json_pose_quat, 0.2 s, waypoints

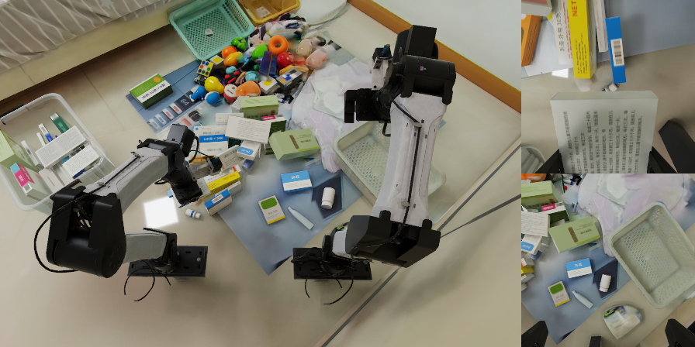R 277 -274 471, 48 -2 -88, -1 -100 2, 94. L 197 182 210, 10 -4 -99, -87 -48 -7, 63. Camera -165 -33 998, 47 1 -88, 2 -100 0
{"right": {"position": [0.277, -0.274, 0.471], "rotation": [0.009, 0.969, -0.004, 0.245], "gripper": 0.094}, "left": {"position": [0.197, 0.182, 0.210], "rotation": [0.010, -0.860, 0.508, -0.053], "gripper": 0.063}}

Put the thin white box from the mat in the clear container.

{"right": {"gripper": 0.095}, "left": {"position": [0.224, 0.247, 0.253], "rotation": [0.022, -0.845, 0.530, -0.076], "gripper": 0.023}}
